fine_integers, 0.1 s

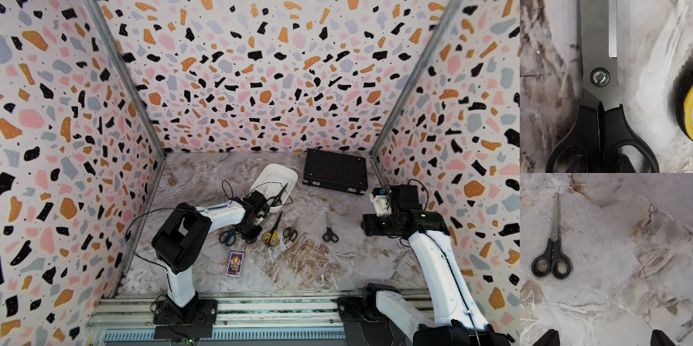R 217 -326 186, 42 -1 -91, -1 -100 0, 60. L 270 97 18, 11 -9 -99, -68 -74 -1, 18. Camera -134 66 880, 65 -1 -76, -1 -100 0
21714,-32615,18602,30629,-79,6766,6014,27018,9725,1829,28797,-11223,2083,1845

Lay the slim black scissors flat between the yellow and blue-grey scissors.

21702,-32619,18584,30633,-83,6753,6036,26528,9971,1526,28788,-11352,1798,0
